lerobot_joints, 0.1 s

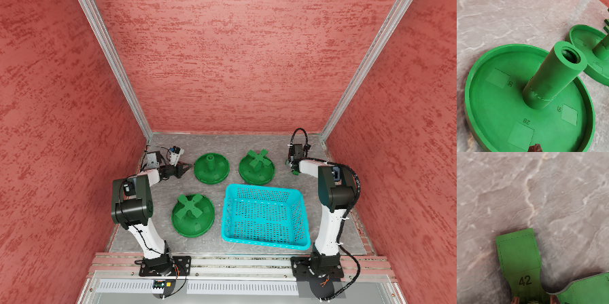R joints 4 120 74 -6 27 31, 507 -348 29, 57 -42 -71, -59 -81 0, 23. L joints 11 106 58 -1 57 19, 431 254 100, 52 -75 -41, -64 -66 39, 1. Camera -110 55 878, 63 0 -77, 0 -100 0
{"right_j1.pos": 4.4, "right_j2.pos": 120.4, "right_j3.pos": 74.3, "right_j4.pos": -6.3, "right_j5.pos": 26.5, "right_j6.pos": 31.3, "right_grip.pos": 24, "left_j1.pos": 11.3, "left_j2.pos": 105.8, "left_j3.pos": 58.0, "left_j4.pos": -0.6, "left_j5.pos": 57.5, "left_j6.pos": 18.9, "left_grip.pos": 1}

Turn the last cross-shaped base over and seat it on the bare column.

{"right_j1.pos": 4.4, "right_j2.pos": 119.8, "right_j3.pos": 75.0, "right_j4.pos": -8.7, "right_j5.pos": 26.6, "right_j6.pos": 31.4, "right_grip.pos": 0, "left_j1.pos": 10.5, "left_j2.pos": 105.0, "left_j3.pos": 58.3, "left_j4.pos": -1.5, "left_j5.pos": 56.5, "left_j6.pos": 15.4, "left_grip.pos": 2}
